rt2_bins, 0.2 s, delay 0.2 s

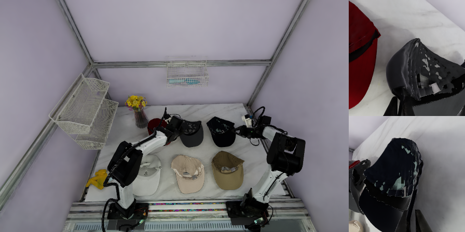R 435 -341 76, 52 62 -59, 11 -73 -67, 9. L 426 37 111, 64 -24 -73, 22 -86 47, 9. Camera -92 58 883, 64 0 -77, -1 -100 -1

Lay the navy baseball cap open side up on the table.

0 128 127 129 128 128 127 255 128 128 124 128 128 128 255
